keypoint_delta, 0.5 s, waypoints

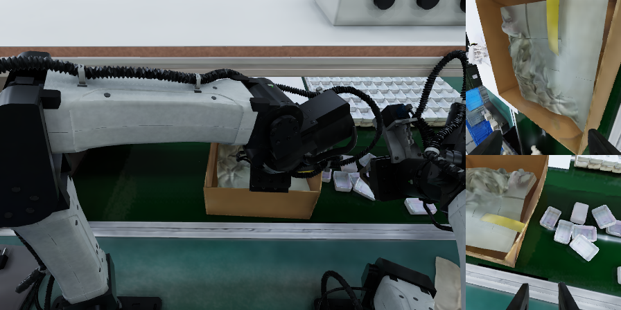R 256 377 351, -14 68 72, 98 0 18, 26. L 63 380 390, 1 75 66, -4 66 -75, 73. Camera 559, -1 68 73, 100 1 0

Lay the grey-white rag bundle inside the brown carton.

done
